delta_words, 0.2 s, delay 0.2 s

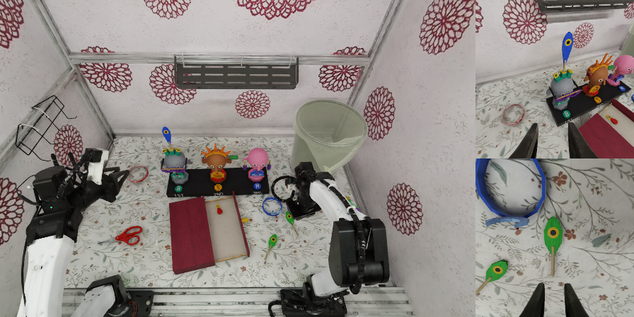R 226 805 401, -1 100 6, 95 -1 30, 20. L -347 581 429, 36 34 87, 92 -1 -38, 29. Camera 887, 1 77 64, 100 -1 0

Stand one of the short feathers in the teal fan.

R right 1 down 17 near 14 tipnear 5 tipright 1 close 2 L open 1
